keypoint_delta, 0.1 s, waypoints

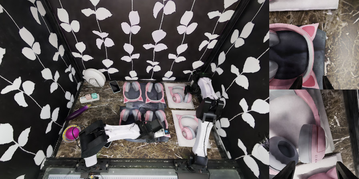R 467 778 588, 10 99 13, 94 -5 -33, 69. L 145 812 275, 43 88 19, 7 17 -98, 37. Camera 897, 1 77 64, 100 -2 0

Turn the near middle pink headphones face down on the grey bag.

R499501501506501497497500500 L501498500497503495497501504
